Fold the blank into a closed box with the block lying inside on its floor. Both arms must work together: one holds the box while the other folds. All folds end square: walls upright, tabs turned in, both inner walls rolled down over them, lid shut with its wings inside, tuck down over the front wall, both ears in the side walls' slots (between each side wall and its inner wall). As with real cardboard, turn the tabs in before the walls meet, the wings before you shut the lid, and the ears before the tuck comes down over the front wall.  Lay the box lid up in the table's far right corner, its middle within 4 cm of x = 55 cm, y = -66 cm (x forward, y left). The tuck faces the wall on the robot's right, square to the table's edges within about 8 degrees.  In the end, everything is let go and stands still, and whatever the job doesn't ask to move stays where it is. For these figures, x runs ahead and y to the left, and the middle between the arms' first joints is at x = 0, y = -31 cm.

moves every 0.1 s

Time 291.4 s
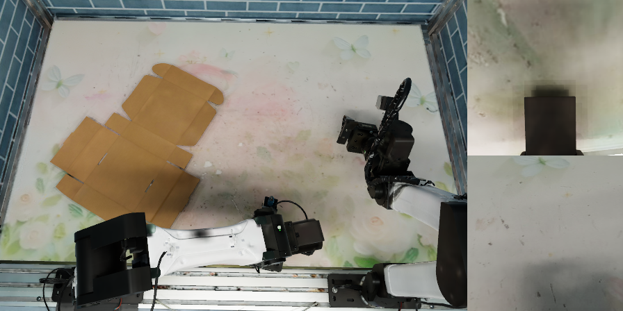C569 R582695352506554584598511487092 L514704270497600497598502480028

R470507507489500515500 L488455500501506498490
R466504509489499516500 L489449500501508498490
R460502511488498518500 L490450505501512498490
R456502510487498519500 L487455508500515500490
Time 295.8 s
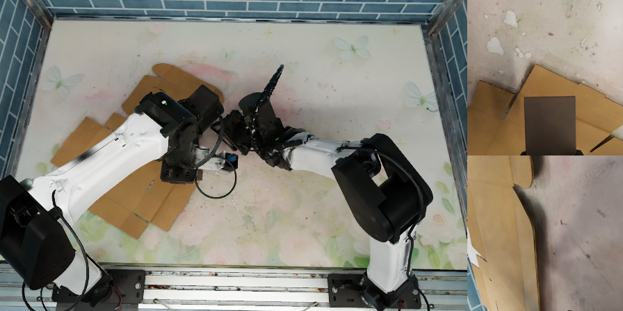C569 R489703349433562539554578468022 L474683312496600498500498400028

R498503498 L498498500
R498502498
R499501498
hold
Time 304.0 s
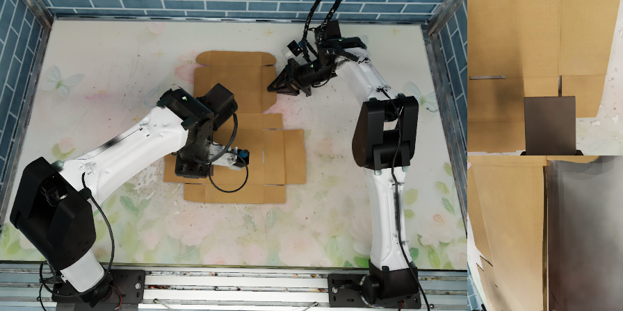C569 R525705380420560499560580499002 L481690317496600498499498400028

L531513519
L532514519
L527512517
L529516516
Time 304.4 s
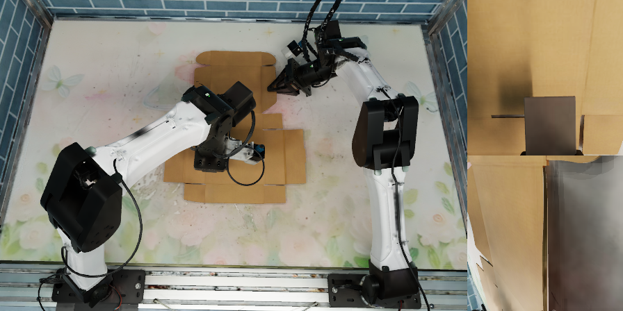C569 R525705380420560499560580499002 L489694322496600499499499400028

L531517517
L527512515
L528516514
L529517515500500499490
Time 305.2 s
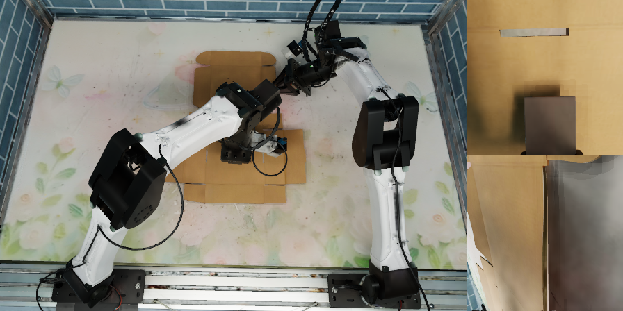C569 R525705380420560499560580499002 L503703330497600500499500400028

L512513503
L507510500499500500514
L506506500500499500508
L505504500500499500526
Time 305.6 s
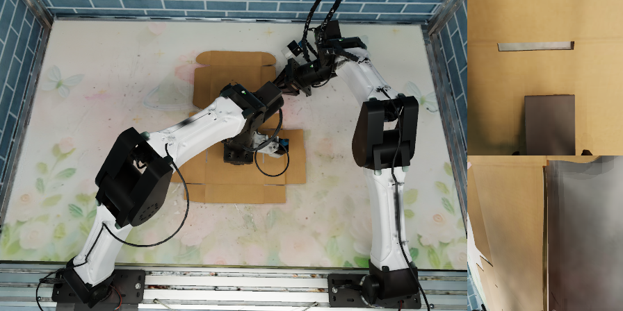C569 R525705380420560499560580499002 L504706331497600499499499400041

L504503500500500500518
L499495499500500500515
L494487498500500500505
L497486500500500494500
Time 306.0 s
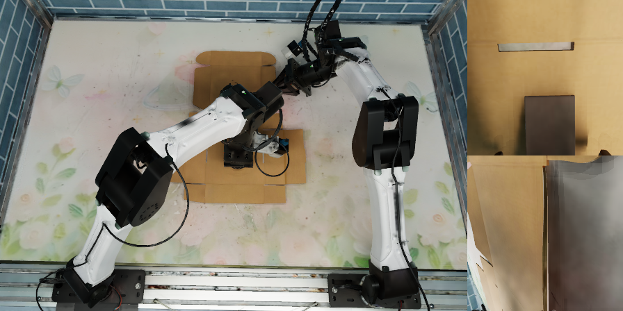C569 R525705380420560499560580499002 L504706330497600499499499400059

L502484502500500488500
L502484505501500480500
L503484509502500473500
L501486510502501469500
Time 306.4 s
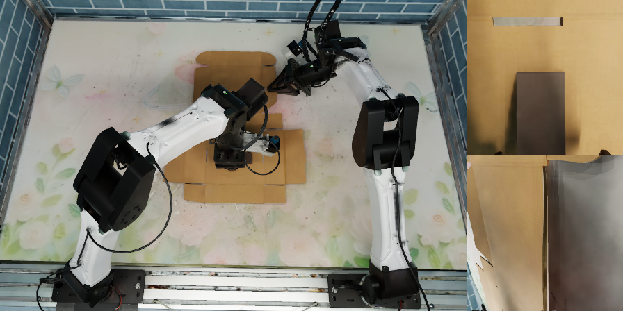C569 R525705380420560499560580499002 L500704329510599496502496400059

L502485510503502467500
L504485510505503466500
L503484509505504465500
L503483509506504465500
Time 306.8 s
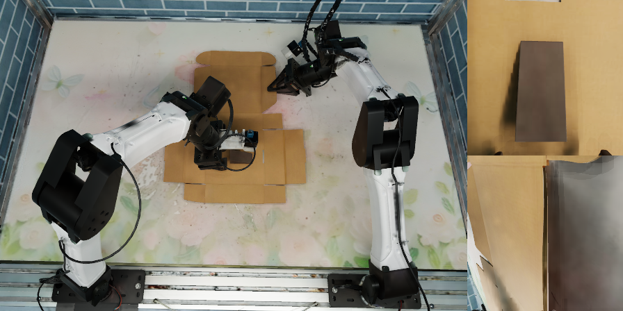C569 R525705380420560499560580499002 L495705329536593495503494400059

L502481509507504464500
L501482508507504465500
L501481507507504465500
L502484508507504469500
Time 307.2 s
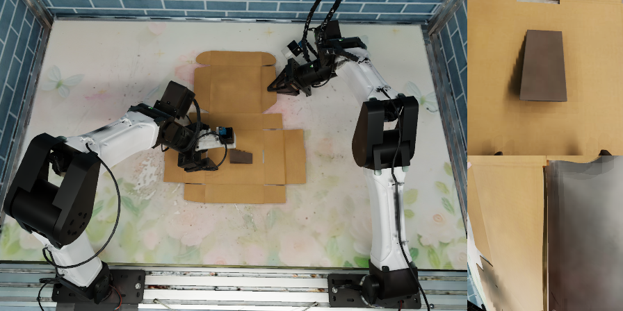C569 R525705380420560499560580499002 L490705329560580496504492400059

L502487506508505474500
L503492506508505481500
L504495505507505487500
L504495505506504491500
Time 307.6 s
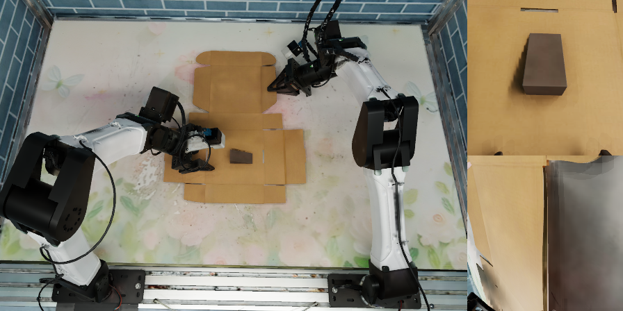C569 R525705380420560499560580499002 L489705330571570498502495400059

L504500505505503493500
L503504503503503494500
L503506503502502495500
L502507502501502496500
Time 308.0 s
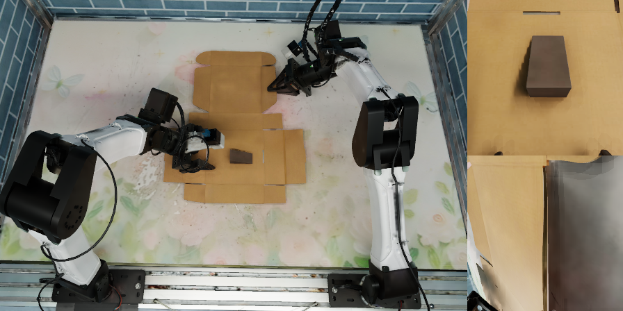C569 R525705380420560499560580499002 L489707330573569499501498400059

L501507500501502496500
L501508499501502496500
L501507498501502496500
L501506499500501497500
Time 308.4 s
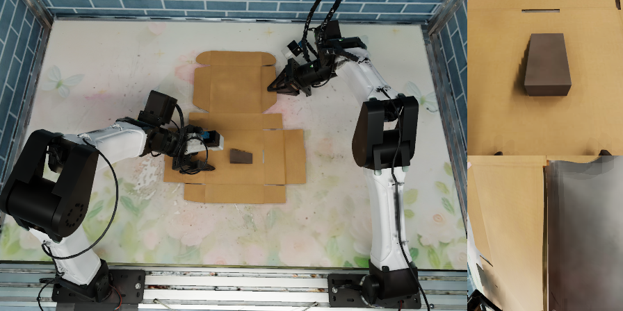C569 R525705380420560499560580499002 L489708330574567499500499400059

L500506498
L500506498
L500506498
L500506498
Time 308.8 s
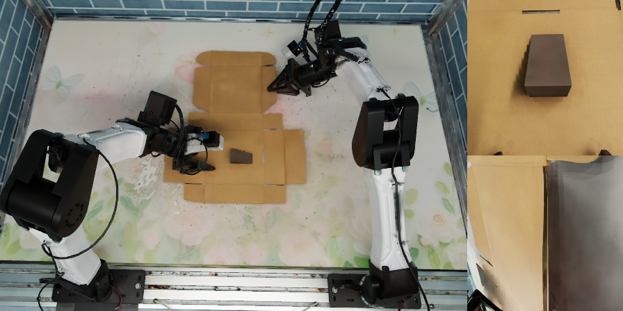C569 R525705380420560499560580499002 L489708330574567500500500400059

L500506498
L500506498
L499506497
L499506497
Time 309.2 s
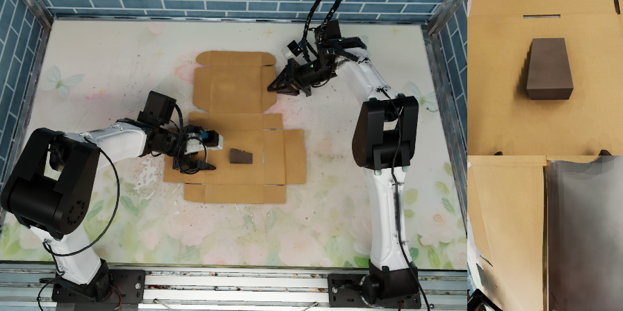C569 R525705380420560499560580499002 L490708331576565499499500400059

L498506497
L498505497
L498506497
L498505497
R499495503504500501498 L498505497
R499489505509500503498 L498505497
R498479506516499505498 L498505497
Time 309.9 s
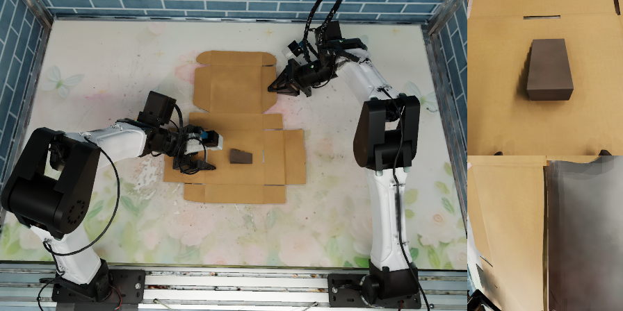C569 R525705380420560501560580500002 L490708331576564499499500400059

R498470507523499507498 L498505497
R496462506529497509498 L498505498
R495455504533495510498 L498505498
R494451502535493512498 L498504498
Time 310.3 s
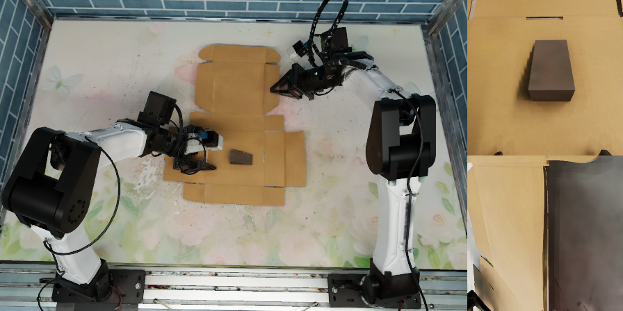C569 R527703378420559512560579511002 L490708331577564499498500400059

R493446499537492513498 L498504498
R493443494539490514498 L497504498
R492441491540488515498 L497504498
R491439488540486515498 L497504498
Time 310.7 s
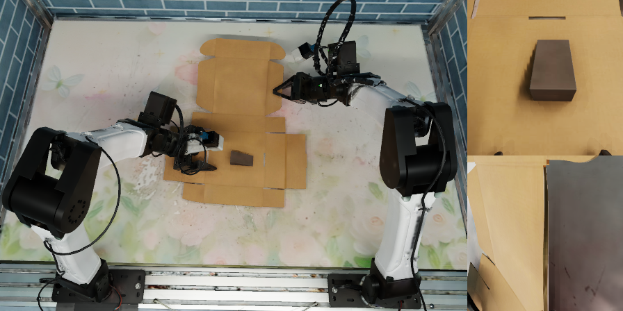C569 R528700375419553526559576528002 L491708330577564498498500400059

R490437485542484515498 L497504499499499503500
R489436481542482515498 L497504499
R489435477543480515498 L496504499499499503500
R488436474544478515498 L496504499499499503500
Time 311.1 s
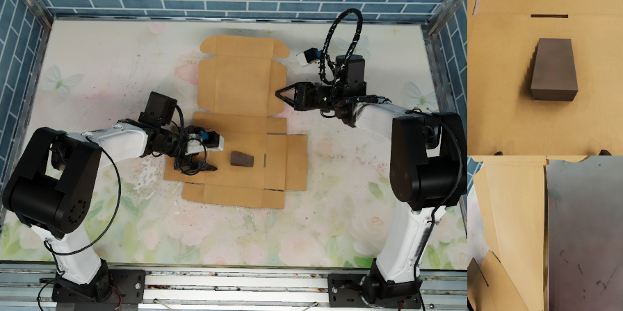C569 R529696372418545535557569545002 L491707330577564498497500400059

R487437470544477514498 L496504499499499503500
R486438467544476514498 L496504500499499503500
R486439464544475513498 L495504500499498503500
R485442461544473512498 L495504500499498503500
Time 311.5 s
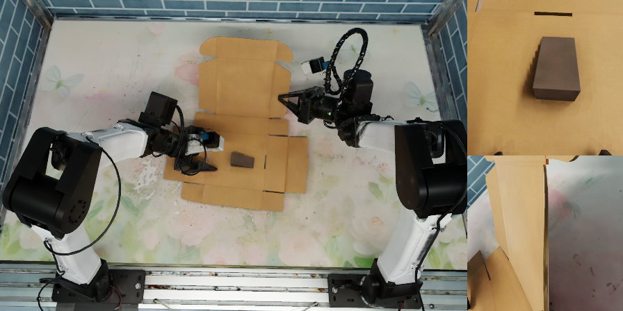C569 R530693366415531543552553566002 L491707330577563498497500400059

R485443457544472511498 L495504501499498503500
R484446454545471509498 L495504501499498503500
R484449451545470508498 L495504501499498503500
R483453451543470507498 L495504501499498503500
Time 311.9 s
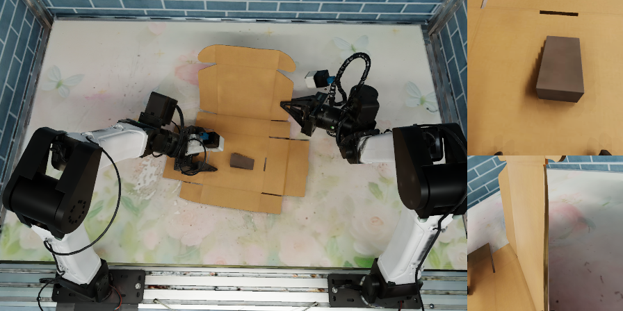C569 R531690361412519544548534581002 L491707330577563497497500400059

R484458452541470507498 L495504501500498503500
R485465454535472506498 L495505502500498503500
R485471456529473505498 L495504502500498503500
R485475456523475504498 L495504502500498503500
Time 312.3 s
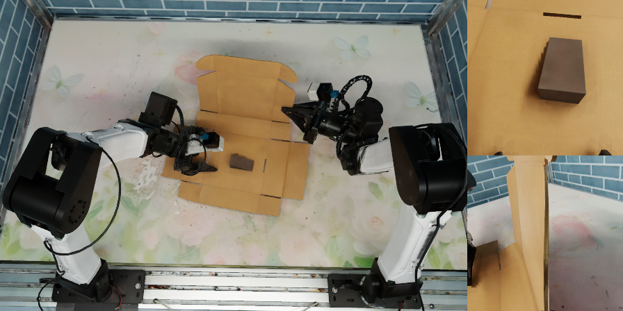C569 R531688356410510542544516589002 L491707330577563497497499400059

R485478456518475504498 L495504502500498503500
R485480457514476503498 L495504502500498503500
R484482461512476503498 L495504502500498503500
R483483463511476503498 L495504502500498503500
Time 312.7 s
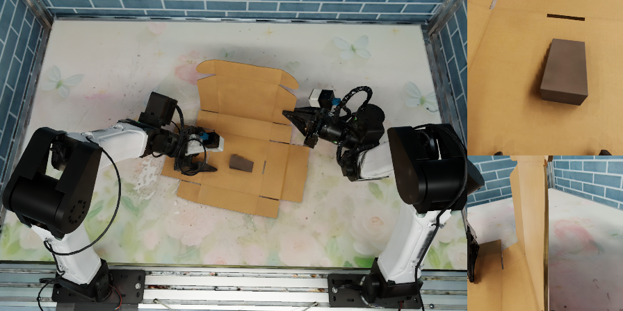C569 R532687354410507543543510589002 L491707330577563497497499400059

R483481468510476503498 L495504502500498503500
R483478473509476502498 L495504502500498503500
R483477473509476502514 L495504502500498503500
R483477473508476502508 L495504502500498503500
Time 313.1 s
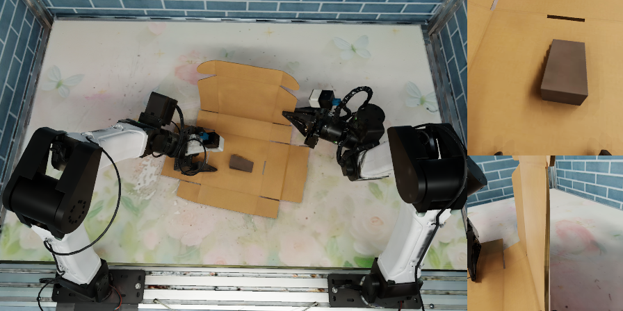C569 R531687354409507542542510590004 L491707330577563497497499400059

R483477473509477503516 L495504502500498503500
R485475476510479503508 L495504502500498503500
R485474478511480503506 L496504502500498503500
R486475479511481502500 L496504502500498503500
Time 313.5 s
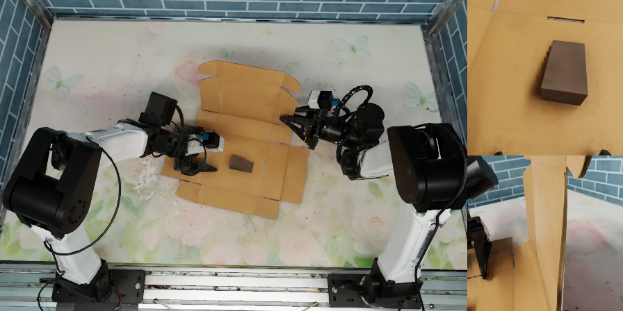C569 R530686352407506536537511592019 L491707330577563497497499400059

R487477480510483502500 L496504502500498503500
R490481480508485502500 L496504502500498503500
R492484481507487502500 L496504502500498503500
R495488484505489501500 L496504502500498503500
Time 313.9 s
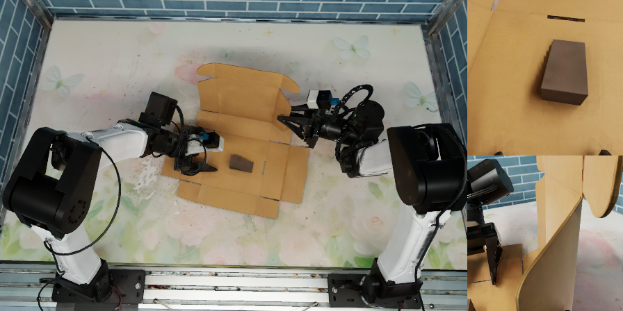C569 R528683350405504530530507595019 L491707330577563497497500400059

R496491487504491501500 L496504502500498503500
R497494489502492500500 L496504502500498503500
R497498492501494500500 L496504502500498503500
R498501495500497500500 L495504502500498503500
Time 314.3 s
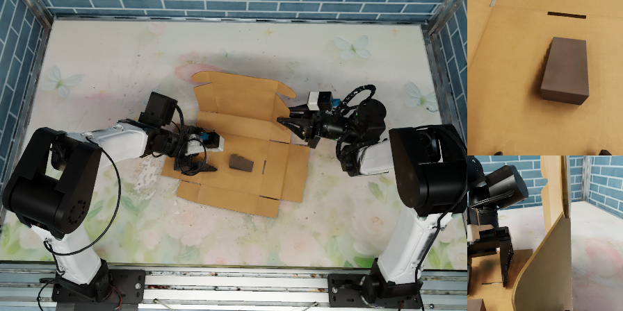C569 R527681348403502525525503597019 L491707330577563497497500400059

R499503497 L495504502500498503500
R500503498 L496504502500498503500
R500503498 L496504502500498503500
R500503499 L496504502500498503500
R500503499 L496504502500498503500
R500503499 L496504502500498503500
R500503499 L496504502500498503500
R500503499 L496504502500498503500
R500503499 L496504502500498503500
R500503499 L495504502500498503500
R501507502498504498500 L495504502500498503500
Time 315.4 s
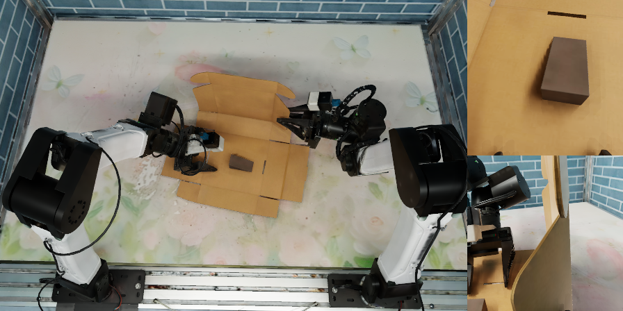C569 R527680348403502524524502597020 L491707330577563497497500400059

R502511505498508496500 L496504502500498503500
R504515507496514493500 L496504501500498503500
R506518510495519490500 L496504502500498503500
R507518511495522488500 L496504501500498503500
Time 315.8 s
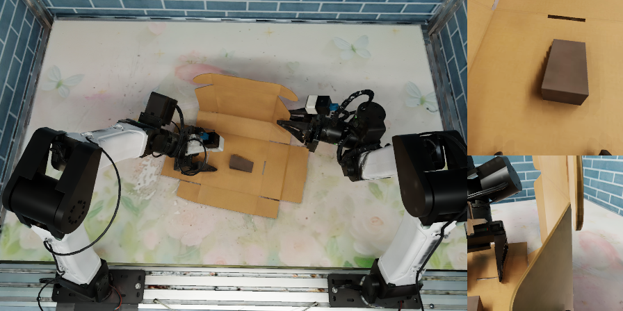C569 R528682347406507532532502595020 L491707330577564497497500400059

R509520513494524487500 L496504502500498503500
R511520514494526487500 L496504501
R514521515494528486500 L496504501
R516521515495529486500 L496504501
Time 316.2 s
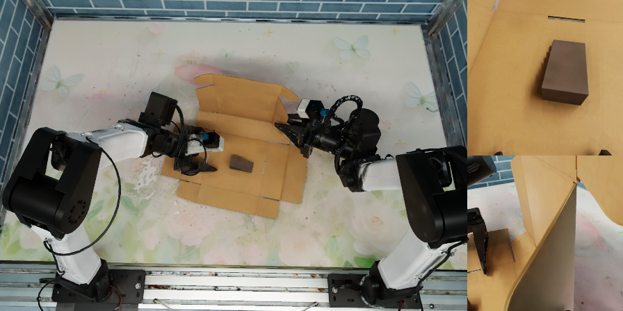C569 R527685346414519547548502588020 L491708330577564497497500400059

R518518516496529485500 L496504501
R518514516497528487500 L496504501
R518511515498526488500 L496504502
R515508512498520491491 L496504501
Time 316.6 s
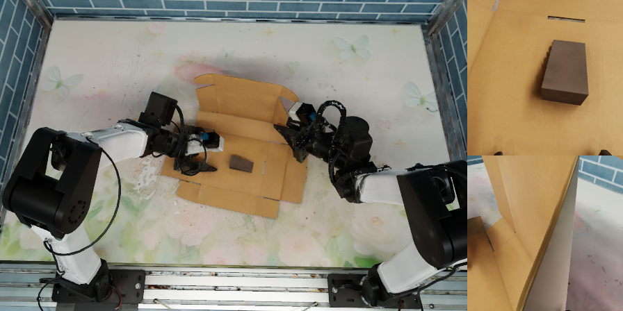C569 R528688347426529561563498578018 L491708330577564497497500400059

R512505510499515493491 L496504501
R511503509499512495483 L495495499500499502506
R509502508500510496488 L495487498500499502506
R505503503499505498500 L500487499500498505509
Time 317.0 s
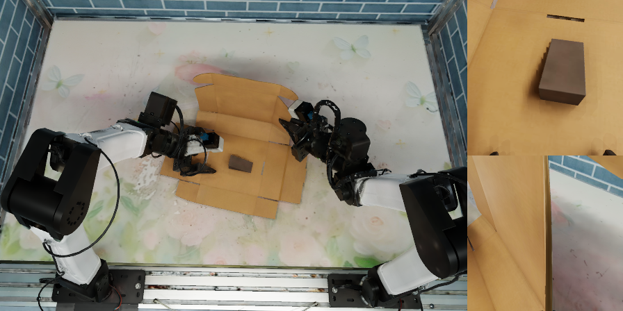C569 R529687348433531568570494572002 L490707329576565497498499400066

R502504501498503499500 L506486501500498507506
R501504503498501499500 L514486502501498508508
R498504505498498499500 L519486504501498508505
R496505507498496499498 L524486504502498507508
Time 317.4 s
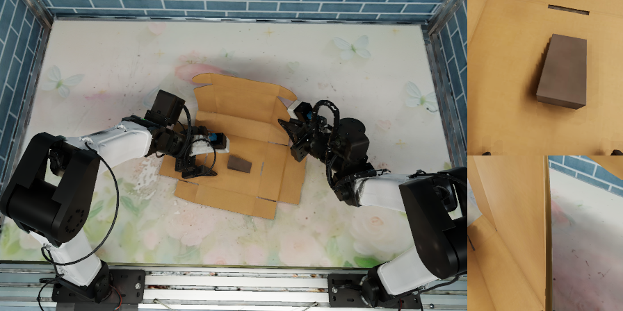C569 R529687348433531567569495572002 L491707328567575498500497400075

R493504509498494499498 L528486503502499506506
R492505511499491499498 L525484502
R492506511499490499498 L522483502
R492506510499489499498 L519482501501501494500
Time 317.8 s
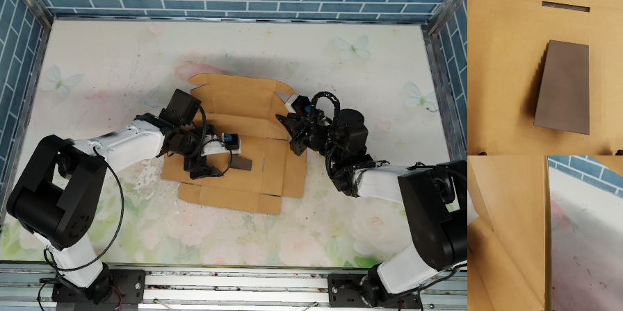C569 R527687352429532563565494575002 L494708329558581501503499400079

R491506508499489499498 L518482501501502492500
R491506508499488499498 L518481501501503492500
R491507508498488500498 L518481500501503491500
R493506506498490500498 L522487501501503491500
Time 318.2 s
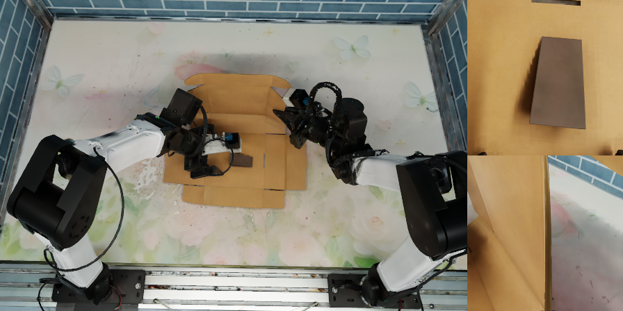C569 R526687355425532558559494580002 L494708329557582502505499400079

R496506504498493500498 L525491502501504491500
R497505501498495500498 L525493502501504491500
R497505501499496500498 L525497501501504491500
R498505502499496500498 L523499500500504491500
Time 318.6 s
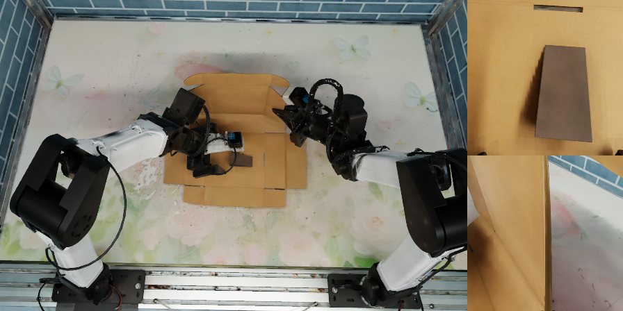C569 R526687355423532556557495582002 L495708330558582503505500400079

R498505502499497500498 L522501499500504491500
R498505502499497500498 L519503497500504492500
R498504503 L517506495499504493500
R498504502 L515508492499505493500
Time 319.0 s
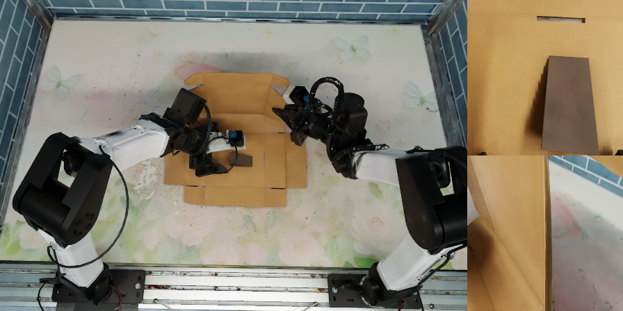C569 R526687356422532554556495583002 L497708331560580503505500400079

R499503501 L514509491499505494500
R499502499 L512509490499505495500
R499502499 L511509491499505496500
R499502499 L511509491499505496500
